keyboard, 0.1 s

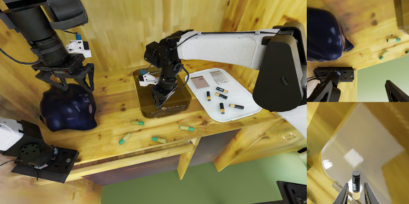R -4 409 352, -25 96 -9, 55 21 81, 26. L -240 238 280, 0 100 -1, 98 0 -17, 85. Camera 439, -6 75 66, 100 7 0

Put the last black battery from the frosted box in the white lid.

R> f1 L> x1
